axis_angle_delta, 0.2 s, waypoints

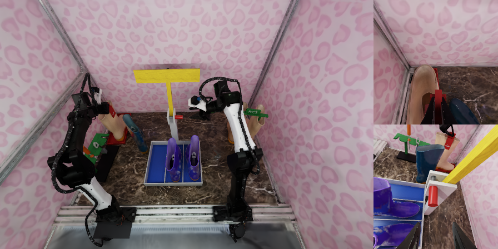R 401 -101 349, 16 85 -50, 96 -2 28, 46. L 529 408 297, 86 -3 -51, -3 -100 1, 8. Camera -112 -82 889, 63 1 -78, -1 -100 -2

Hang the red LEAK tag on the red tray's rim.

right position: 0.0 0.0 0.0; rotation: -0.44 -0.15 0.89 0.3; gripper: 4.7
left position: -0.5 0.3 -0.7; rotation: 0.15 0.67 0.73 1.1; gripper: 0.0
